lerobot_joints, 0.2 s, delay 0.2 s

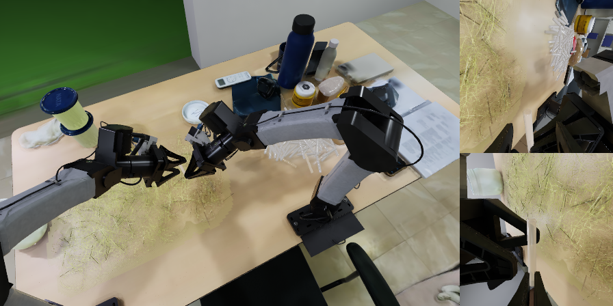R joints 39 88 49 -10 -40 55, 224 -30 123, -1 82 -58, -2 -58 -81, 7. L joints -40 100 62 -9 39 -62, 261 -14 127, -1 -82 -57, 10 -57 82, 46. Camera -107 -8 742, 48 -21 -85, -42 -91 -1
{"right_j1.pos": 39.0, "right_j2.pos": 88.3, "right_j3.pos": 49.2, "right_j4.pos": -9.9, "right_j5.pos": -39.9, "right_j6.pos": 55.1, "right_grip.pos": 7, "left_j1.pos": -40.4, "left_j2.pos": 100.0, "left_j3.pos": 61.7, "left_j4.pos": -9.1, "left_j5.pos": 39.1, "left_j6.pos": -61.9, "left_grip.pos": 49}

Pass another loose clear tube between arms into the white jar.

{"right_j1.pos": 39.0, "right_j2.pos": 88.3, "right_j3.pos": 49.2, "right_j4.pos": -9.9, "right_j5.pos": -39.9, "right_j6.pos": 55.1, "right_grip.pos": 0, "left_j1.pos": -41.1, "left_j2.pos": 101.0, "left_j3.pos": 61.6, "left_j4.pos": -8.1, "left_j5.pos": 37.9, "left_j6.pos": -63.7, "left_grip.pos": 50}
